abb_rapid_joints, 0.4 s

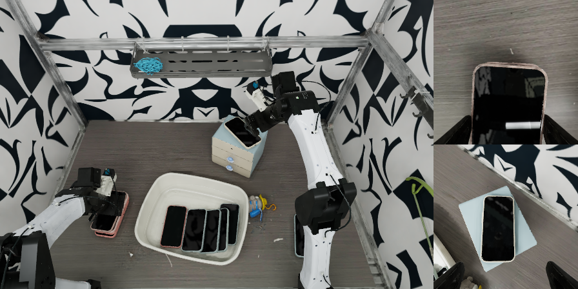R joints 9 121 137 -70 -12 -23, 505 -186 279, 52 30 -80, 58 -81 7, 89. L joints 3 83 45 -30 0 10, 308 327 57, 37 2 -93, -9 -99 -6, 78. Camera -95 -42 910, 62 -1 -78, -1 -100 0
T_ROB_R: MoveAbsJ [9.3,120.9,136.6,-69.8,-12.1,-23.3], vmax, fine, tool0;
T_ROB_R: g_MoveTo 88.9;
T_ROB_L: MoveAbsJ [3.2,83.0,45.3,-30.0,0.3,10.3], vmax, fine, tool0;
T_ROB_L: g_MoveTo 78.4;

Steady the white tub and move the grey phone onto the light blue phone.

T_ROB_R: g_MoveTo 90.2;
T_ROB_L: MoveAbsJ [3.6,82.3,45.6,-29.8,1.2,10.8], vmax, fine, tool0;
T_ROB_L: g_MoveTo 90.6;
